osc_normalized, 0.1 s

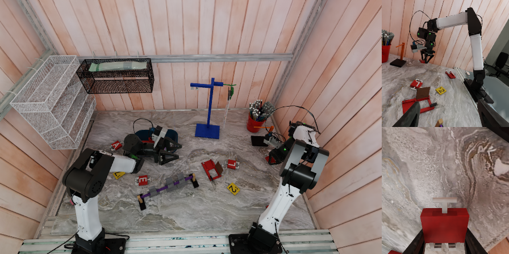R 343 -475 57, 2 21 -98, 44 -88 -18, 45. L 319 -7 208, -15 -99 6, -92 16 36, 71. Camera -114 -51 893, 64 -2 -77, -3 -100 0

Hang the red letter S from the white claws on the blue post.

[-0.014, 0.085, 0.032, 0.072, -0.022, 0.019, 0.11, 0.000, -0.002, 0.009, 0.008, 0.065, 0.005, -0.58]
